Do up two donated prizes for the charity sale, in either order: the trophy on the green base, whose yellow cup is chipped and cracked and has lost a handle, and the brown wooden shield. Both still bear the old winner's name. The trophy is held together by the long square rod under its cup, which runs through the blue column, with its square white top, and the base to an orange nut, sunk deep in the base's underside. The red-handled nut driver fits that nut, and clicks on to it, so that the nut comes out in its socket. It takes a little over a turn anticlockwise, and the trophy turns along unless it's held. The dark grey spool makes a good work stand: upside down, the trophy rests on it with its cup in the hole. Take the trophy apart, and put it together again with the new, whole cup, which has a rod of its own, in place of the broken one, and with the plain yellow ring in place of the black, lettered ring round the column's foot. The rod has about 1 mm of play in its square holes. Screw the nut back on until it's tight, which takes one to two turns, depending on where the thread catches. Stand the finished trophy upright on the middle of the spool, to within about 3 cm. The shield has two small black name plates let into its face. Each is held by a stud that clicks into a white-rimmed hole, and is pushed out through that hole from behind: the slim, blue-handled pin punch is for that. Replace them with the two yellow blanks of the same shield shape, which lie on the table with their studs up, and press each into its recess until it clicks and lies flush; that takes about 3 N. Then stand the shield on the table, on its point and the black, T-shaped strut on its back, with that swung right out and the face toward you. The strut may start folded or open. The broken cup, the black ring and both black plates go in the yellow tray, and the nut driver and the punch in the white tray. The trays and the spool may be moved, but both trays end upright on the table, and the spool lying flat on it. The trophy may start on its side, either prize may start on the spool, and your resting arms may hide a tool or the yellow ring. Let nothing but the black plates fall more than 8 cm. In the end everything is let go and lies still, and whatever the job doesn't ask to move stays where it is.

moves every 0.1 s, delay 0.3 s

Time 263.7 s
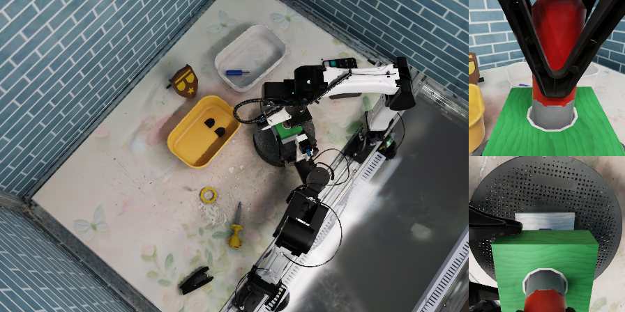C574 R542809363496600498461500592026 L542820360463500593593499537072

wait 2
R500501501501500499490
R500504501501500497490
R501507501501499496490
R502510501501499495490
R502513501502484495490
R502516501502468496490
R502518501502455496490
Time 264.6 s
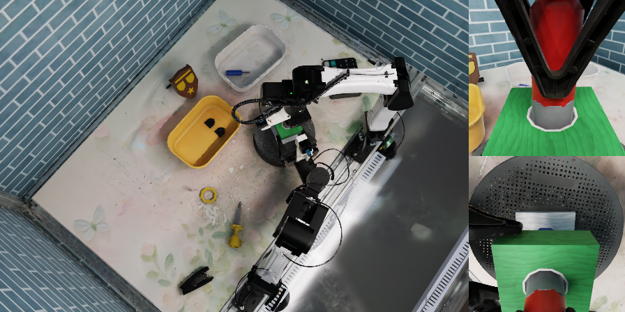C574 R542809363497600498461501592026 L542820360463500593593499537072

R502520501503448496490
R502522501503445496490
R502523501503443496490
R502524501502458496490
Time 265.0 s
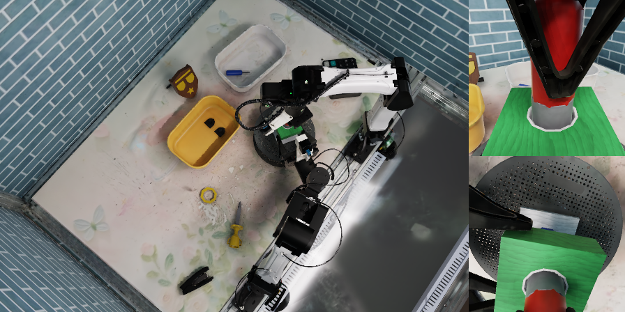C574 R542809363498600498439500579026 L542820360463500593593499537072

R502525501502472495490
R501525501502484495490
R501525501502491495490
R501526501502494494490
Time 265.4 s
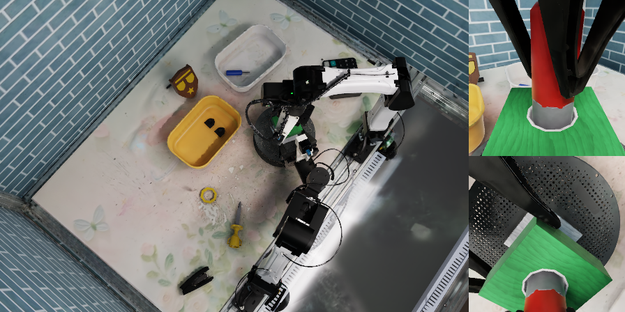C574 R542809363497600499411498545026 L542820360463500593593499537072

R501527501502495494490
R500500500500500500490
hold
R500500500
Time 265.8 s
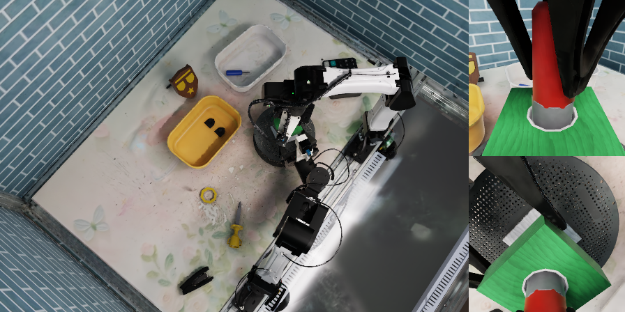C574 R542809363496600499407497538026 L542820360463500593593499537072

hold
hold
hold
hold
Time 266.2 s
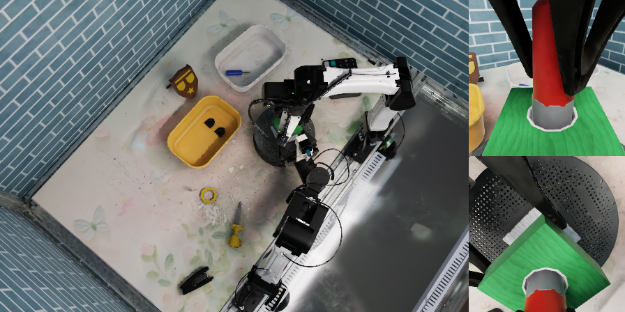C574 R542809363496600499407497538026 L542820360463500593593499537072

hold
R500501501500500500524
R500501500500500500524
R500501500500500500521
R502500499
R503500499
R503500499
R503500499
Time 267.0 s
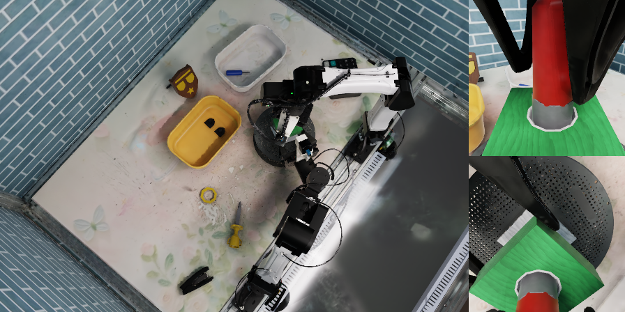C574 R541810364495600499408495538048 L542820360463500593593499537072

R503500499498522499500
R503500499497545498500
R503500499495563498500
R503499499495572498500
R503499499494577498500
R503499499494579498500
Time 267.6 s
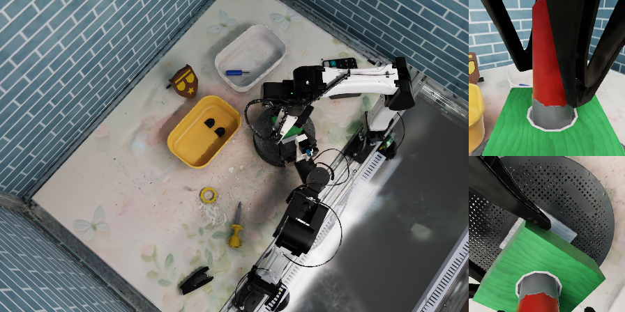C574 R541810363495600499423497564048 L542820360463500593593499537072

R502500499494580498500
R502499499494581499500
R502499499494582499500
R502499499494582499500
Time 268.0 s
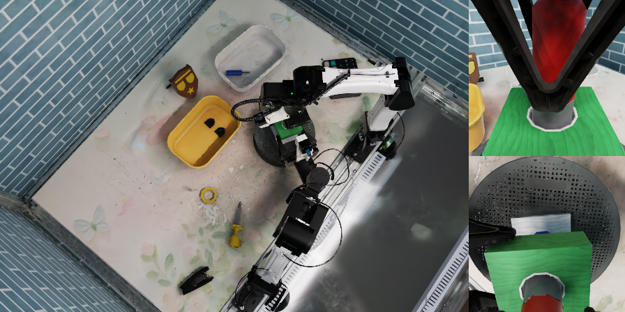C574 R541810363495600499486501599048 L542820360463500593593499537072

R502499499494582499500
R502499499494582499500
R501499499494582499500
R501499499494582499500
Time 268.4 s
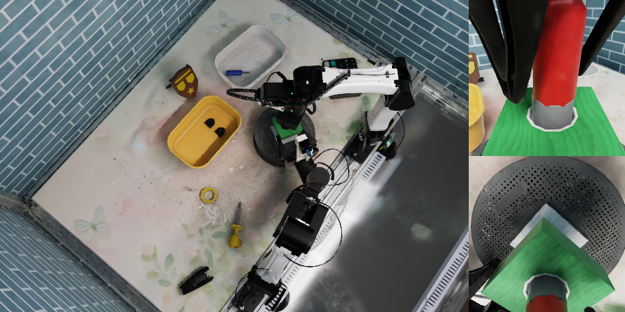C574 R540810363494600498560505580048 L542820360463500593593499537072

R501499499494582499500
R501499500494582499500
R502499501497559498500
R503499501499537497500
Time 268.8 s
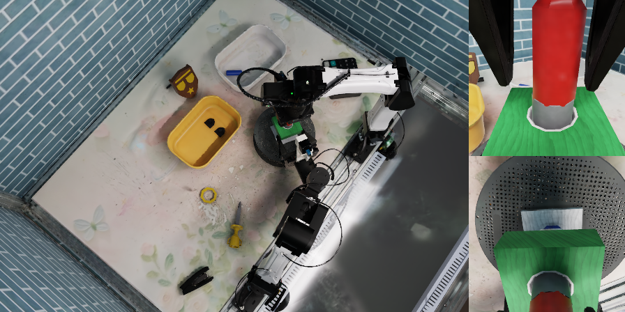C574 R540810363494600498597506523048 L542820360463500593593499537072

R503499502500519495500
R503499503501510494500
R501498503502505495460
R502497502502502497460
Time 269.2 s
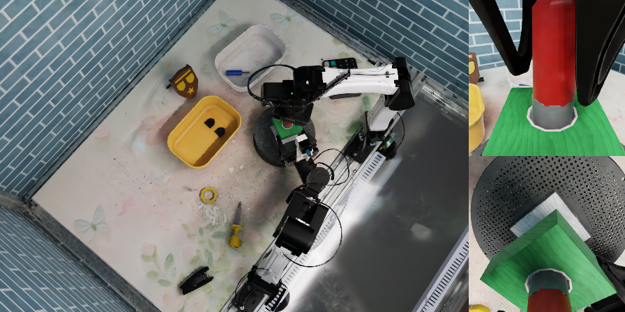C574 R541810364495600498595504469048 L542820360463500593593499537072

R502496503502501499472
R502496503502500499476
R502496503502500499476
R502496503501500499476
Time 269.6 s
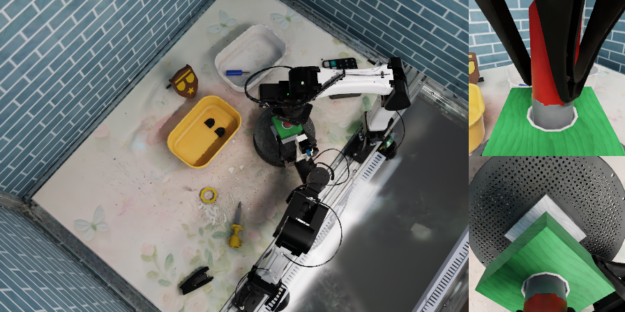C574 R541810364499600498593501463025 L542820360463500593593499537072

R502498503
R502499503
R501500502
R501500502
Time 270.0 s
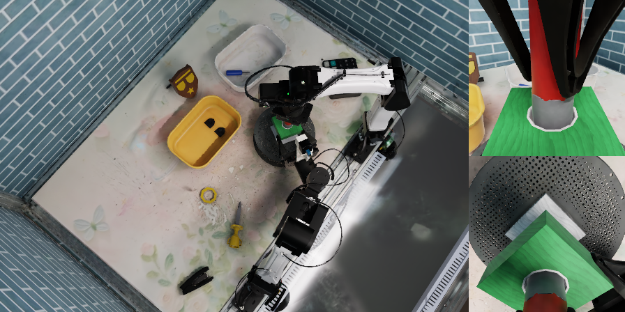C574 R541809364499600498593501463026 L542820360463500593593499537072

R502500502
R502500501
hold
hold
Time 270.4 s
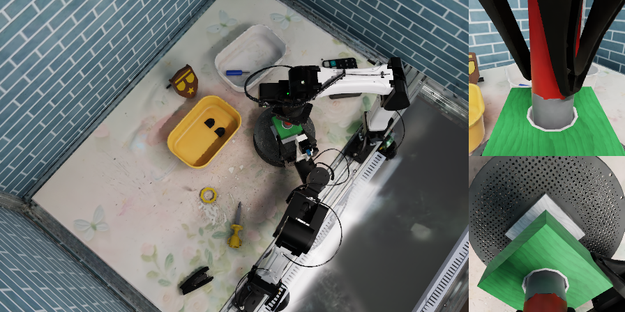C574 R541809364499600498593500463026 L542820360463500593593499537072

R501500502
R501500502
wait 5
R501500500
R500502499
R500503499501505500490
R500505500501509500490
R500506500501497500490
R500508500500482500490
R500510500500470500490
R500509500500462500490
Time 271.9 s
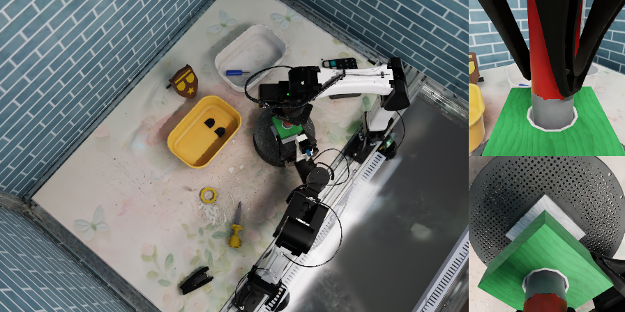C574 R541809364499600499592501461026 L542820360463500593593499537072

R500507499499459500490
R500507499499457500490
R500507499499456500490
R500507499499455500490
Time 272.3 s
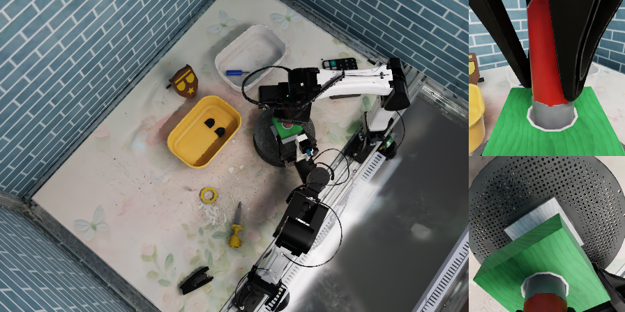C574 R541810364500600500600500491026 L542820360463500593593499537072

R500507499499455500490
R500507499499455500490
R499507499499467500490
R499506499499479500490
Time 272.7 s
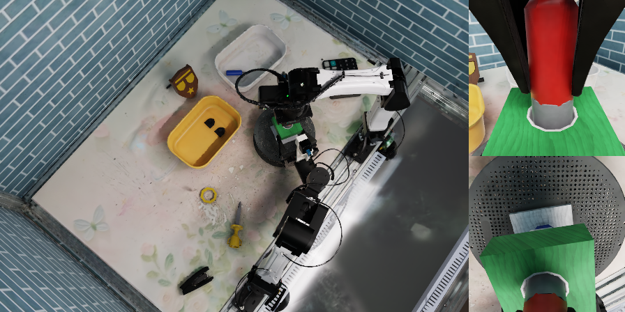C574 R541810363500600500594500533026 L542820360463500593593499537072

R499506499499489500490
R499507499499495500490
R499507499
R499507499
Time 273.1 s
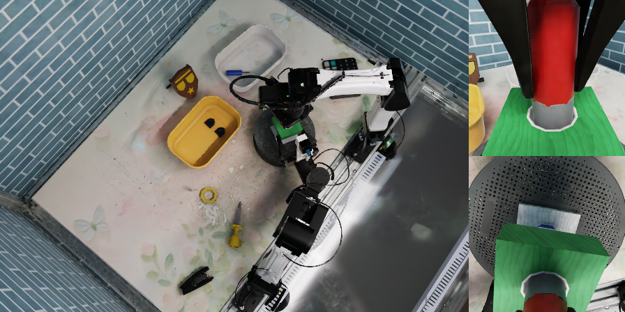C574 R541810363500600500582500557026 L542820360463500593593499537072

R500500500
hold
hold
hold
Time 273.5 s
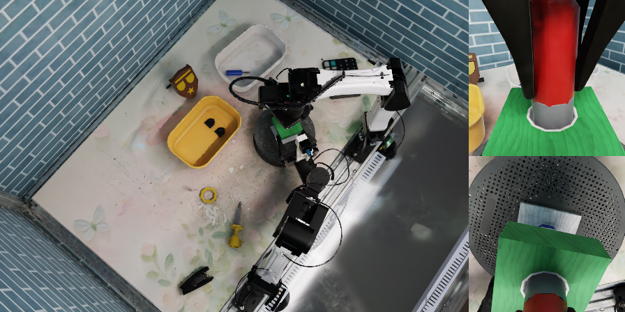C574 R541810363500600500581500559026 L542820360463500593593499537072

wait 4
R500501500500503500490
R500503500500505499490
R501504500500507499490
R501505500500508498490
R501507500500504498490
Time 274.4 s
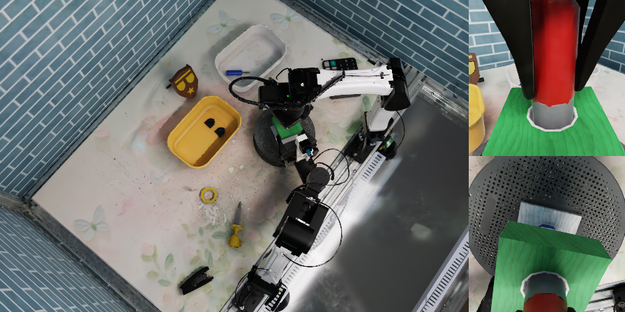C574 R541810363500600500581500559026 L542820360463500593593499537072

R502508499500500497490
R502509499500497497490
R502511499500494496490
R502510499500499496490
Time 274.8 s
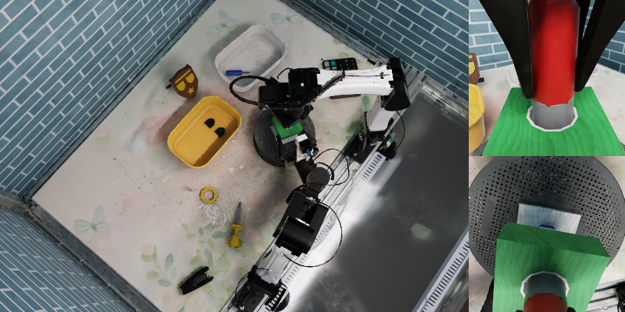C574 R541810363500600500583500556026 L542820360463500593593499537072

R502510499500504496490
R502510499500505496490
R502510499500504496490
R502510499500503496490
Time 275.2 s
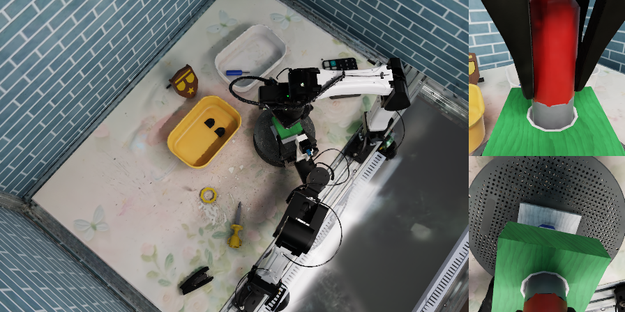C574 R541810363500600500582500558026 L542820360463500593593499537072

R502510499500503496490
R502510499500503496490
R502510499500502496490
R502510499500502496490
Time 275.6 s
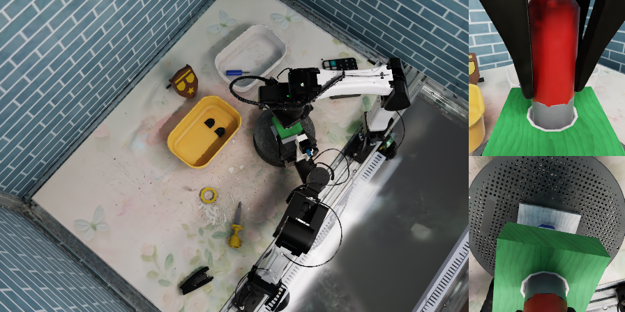C574 R541810363500600500583500556026 L542820360463500593593499537072

R502510499500501496490
R502510499500501496490
R502510499500501496490
R502510499500501496490
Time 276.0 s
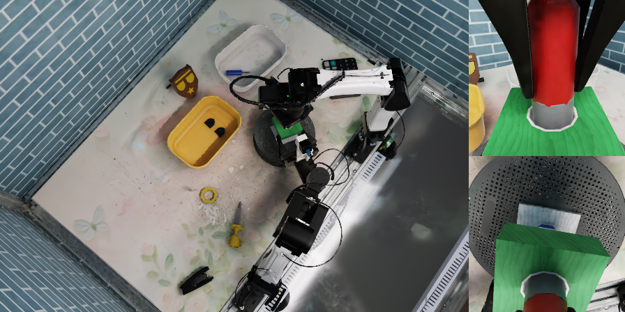C574 R541810363500600500584500555026 L542820360463500593593499537072

R502510499500501496490
R504515499499498494490
R505520499499496492490
R507524498499494490490
R508527498499493489490
R508528498499493488490
R509530498499498487490
R509531498499502487490
R509532498499504486490
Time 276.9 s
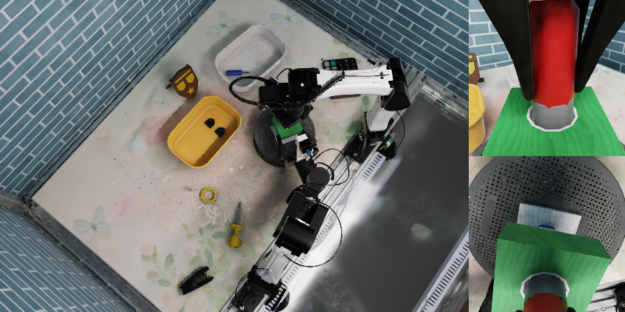C574 R541811363500600500581500558026 L542820360463500593593500537072

R510535498499506485490
R511537497499509484490
R512536497499509484490
R512535497499502485490
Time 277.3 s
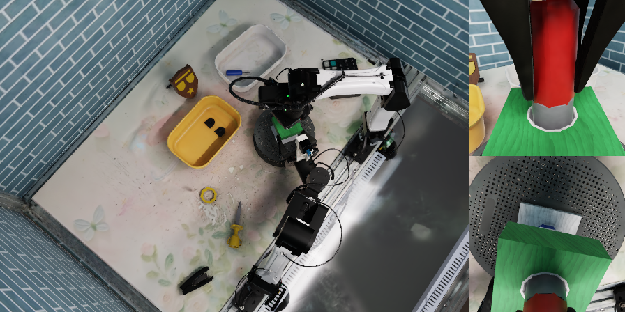C574 R541811363500600500582500558026 L542820360463500593593500537072

R512535497498494485490
R512535498498494485490
R512535497498495485490
R512535497498497485490
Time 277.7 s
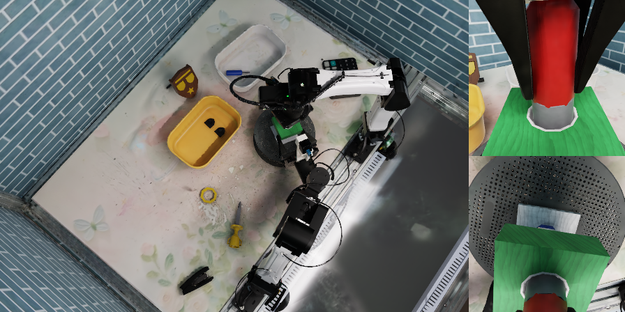C574 R541811363500600500584500554026 L542820360463500593593500537072

R512535498498497485490
R512535497498498485490
R512535497498498485490
R512535497498499485490
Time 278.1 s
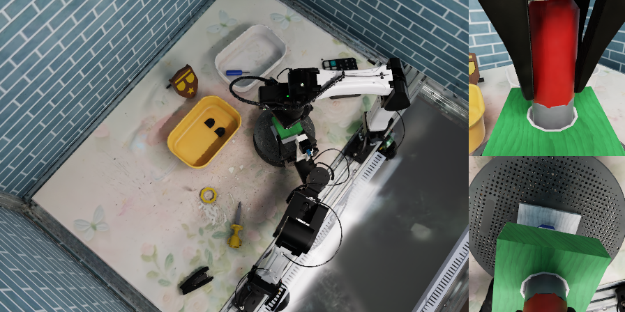C574 R541811363500600500582500557026 L542820360463500593593500537072

R512535497498498485490
R512535498498499485490
R512535498498499485490
R512535497498499485490
R512535497498499485490
R510527498499499488490
R507519498499499491490
R505512499499499493490
R503506499500499495490
R502500500500499498490
R500493500500499501490
R500494500
R500494500
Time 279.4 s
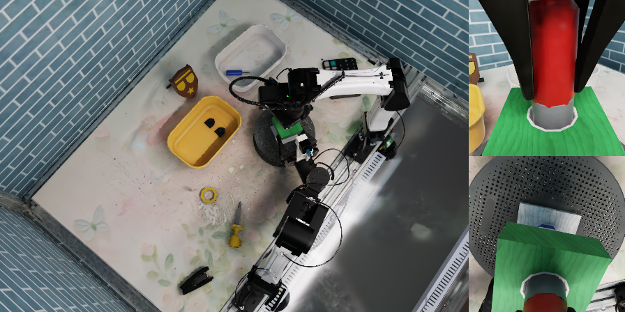C574 R541811363501600500582500557026 L542820360463500593593500537072

R500494500500507500490
R500494500500516501490
R500494500500523501490
R500494500500528501490
R500497500500525501490
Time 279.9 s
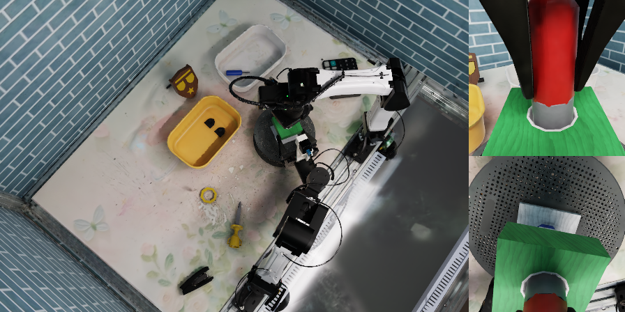C574 R541810363501600500584499554026 L542820360463500593593499537072

R500500500500522501490
R500503500500521500490
R501505499500521499490
R502507500500522498490
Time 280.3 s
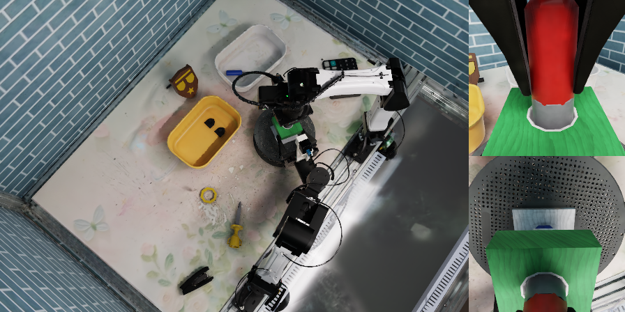C574 R541810363500600500594500534026 L542820360463500593593499537072

R502509499500523497490
R504513499500509495490
R505516499499497493490
R506516499499492493490
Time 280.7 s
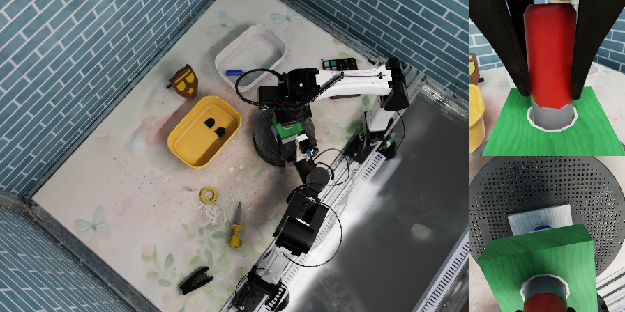C574 R541811363500600500599500515026 L542820360463500593593500537072

R507515499499491493490
R508517498499492492490
R508519498499493491490
R509522498498493490490
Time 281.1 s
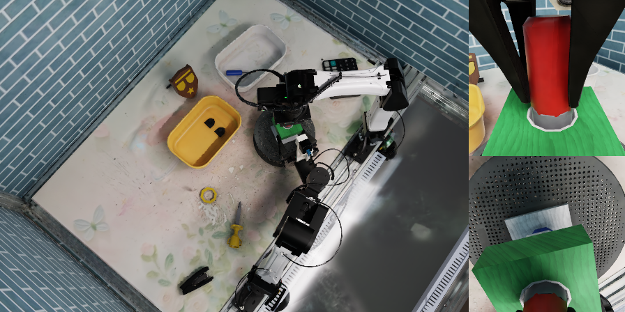C574 R541812363502600500599498516026 L542820360463500593593500537072

R510524498498493488490
R511526498498494488490
R511525498499499488490
R510525498499505488490
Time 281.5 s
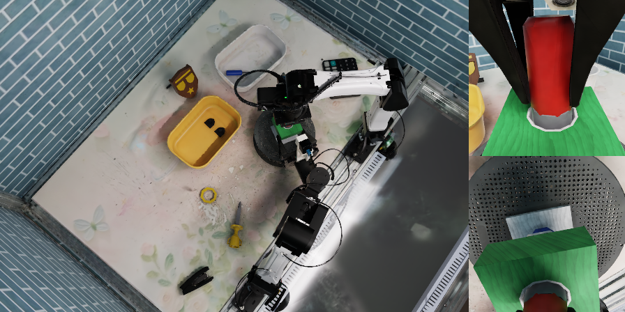C574 R541812363502600500598498521026 L542820360463500593593500537072

R509524498499505489490
R510525498499504488490
R510525498499503488490
R510524498499502489490
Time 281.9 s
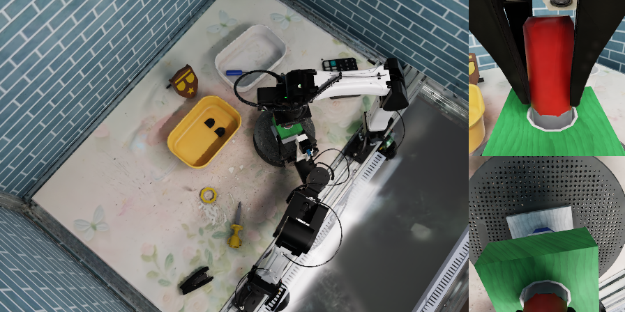C574 R541812363502600500598498521026 L542820360463500593593500537072

R510525498499502488490
R510525498499502488490
R509524498499501489490
R510525498499501488490
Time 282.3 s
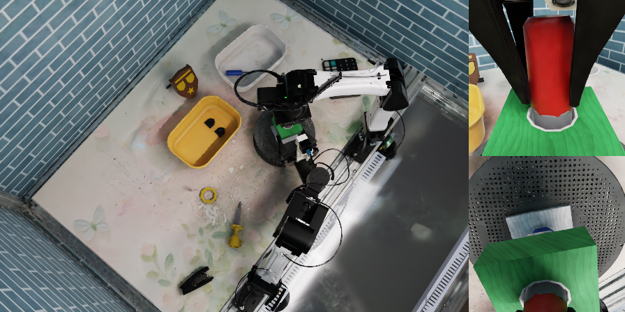C574 R541812363502600500598498520026 L542820360463500593593500537072

R510525498499501488490
R510524498499501488490
R510525498499501488490
R510525498499501488490
R508519498499501492490
R505512499500501495490
R502505499500501499490
R500499499500501502490
R500500499500480502490
R500501499500459501490
R500501499500440501490
R499501499499430501490
R499501499499425501490
R499500499499423500490
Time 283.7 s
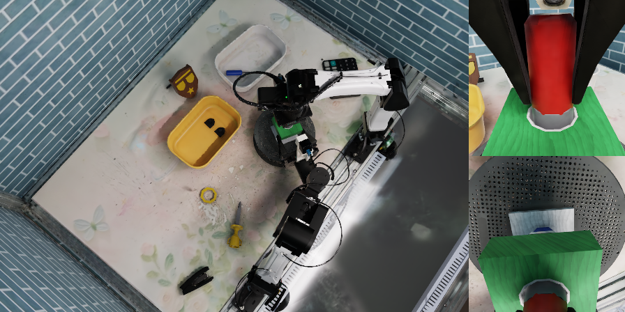C574 R541812363501600500592499538026 L542820360463500593593500537072

R499500499499422500490
R499500498499421500490
R499500498499421500490
R499500498499421500490
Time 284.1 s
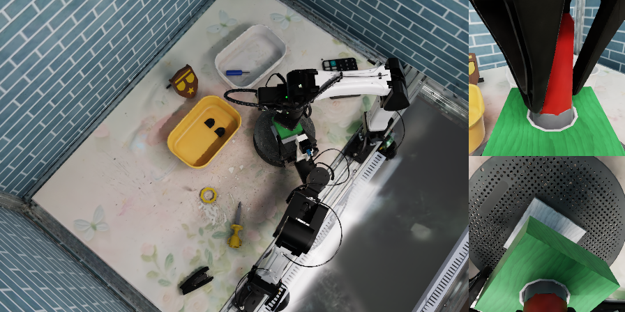C574 R541812363502600500547499588026 L542820360463500593593500537072

R499500498499421501490
R499500498498421500490
R499500498498421500490
R499500498498420500490
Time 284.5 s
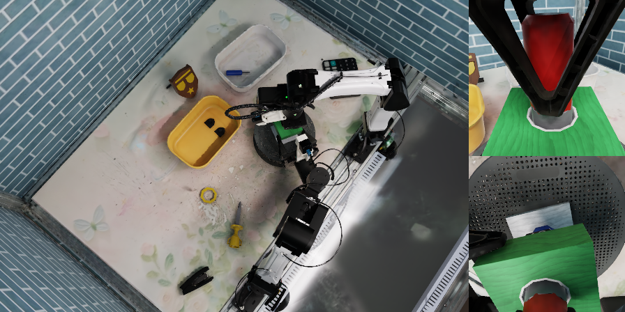C574 R542812363503600501467500594026 L542820360463500593593500537072

R499500497498442500524
R499501497498463501524
R499501497498481501520
R497500494496490502500
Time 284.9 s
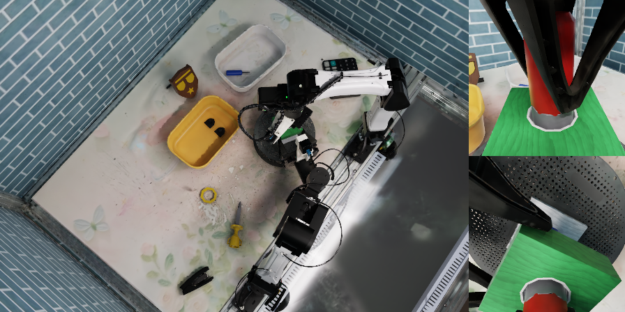C574 R543812364503600502413501550028 L542820360463500593593500537072

R495498491495494503500
R495498491495496503500
R495498491496520504500
R495498492497544504500
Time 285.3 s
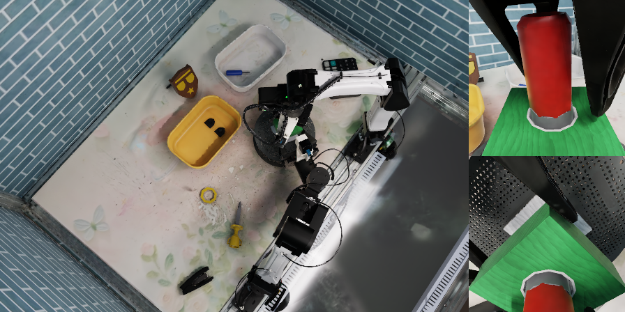C574 R544813366505600506407502536048 L542820360463500593593499537072

R495497494498564505500
R495497495498575505500
R495497496499580505500
R495497496499582504500
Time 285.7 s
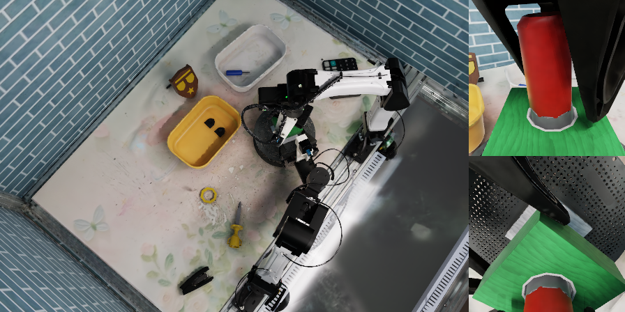C574 R544813365505600504415502553048 L542820360463500593593499537072

R495497496499583504500
R495496496499584505500
R495496496500584504500
R495496496500585504500
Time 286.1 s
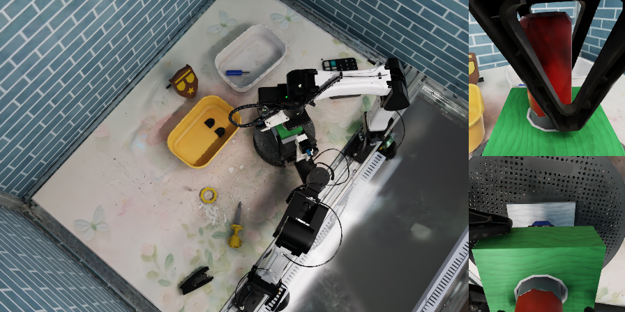C574 R543813364504600502472499596048 L542820360463500593593499537072

R495496497500585504500
R495496497500585504500
R495495498500585504500
R495495498500585504500
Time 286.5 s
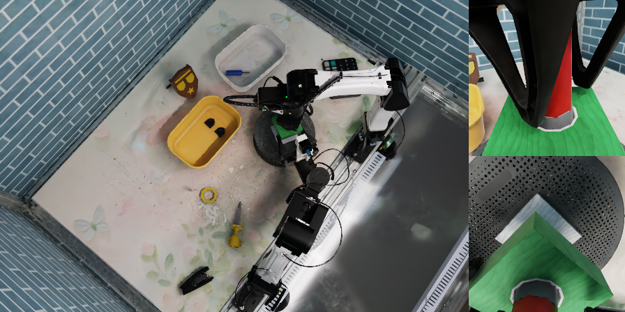C574 R542813364504600501556497583048 L542820360463500593593499537072

R495495498501585504500
R495495498501585504500
R495494498500562504500
R495494499500540504500
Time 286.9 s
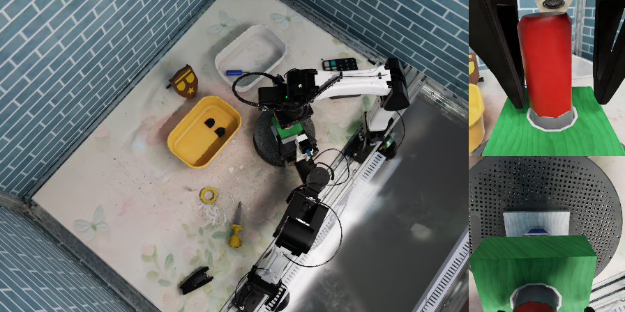C574 R542813364503600501596497529048 L542820360463500593593499537072

R495493498500521503500
R495493498500512503500
R495493499500508503460
R495494499500505503460
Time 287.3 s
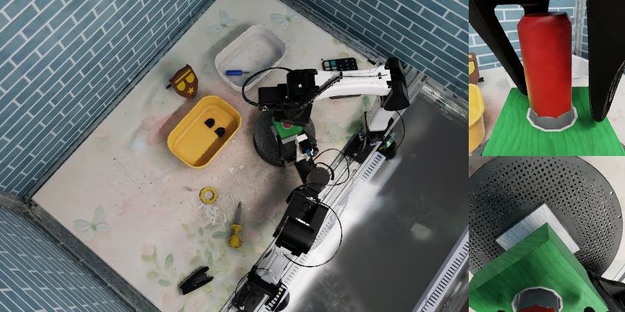C574 R542813364503600501596498472048 L542820360463500593593499537072

R497494499500504502472
R498495499500503502474
R498496499500502502474
R498497499500500501474
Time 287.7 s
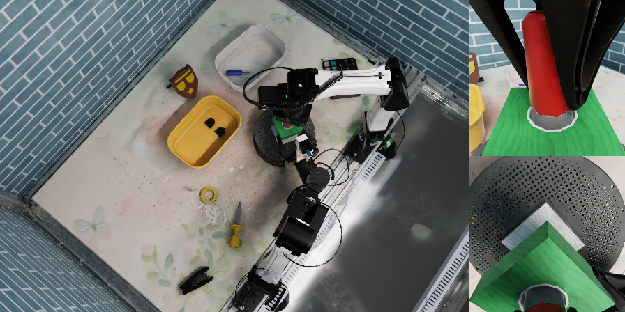C574 R541812365501600501594499467028 L542820360463500593593499537072

R498497499499477501490
R498498499499454501490
R499500499499435500490
R499500499499425500490
